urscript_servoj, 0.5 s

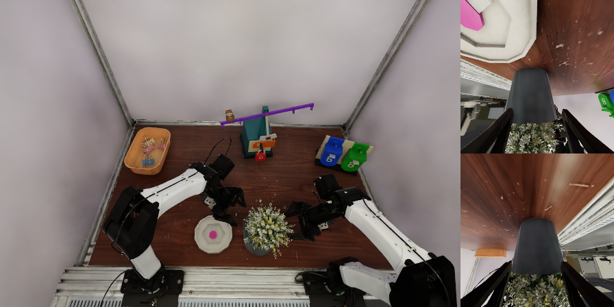R joints 14 65 44 -62 -38 101, 152 -153 114, -7 64 -77, -100 -8 2, 71. L joints -37 95 67 -50 37 -107, 198 21 113, -24 -58 -78, 91 -42 4, 73. Camera -147 63 894, 62 -1 -79, 0 -100 2
servoj([0.2476, 1.1354, 0.7654, -1.0808, -0.6665, 1.7710]) # right
rq_move(60) # right
servoj([-0.6533, 1.6549, 1.1706, -0.8655, 0.6438, -1.8590]) # left
rq_move(55) # left

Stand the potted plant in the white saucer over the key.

rq_move(58) # right
servoj([-0.6599, 1.6342, 1.1519, -0.8960, 0.6682, -1.8591]) # left
rq_move(54) # left
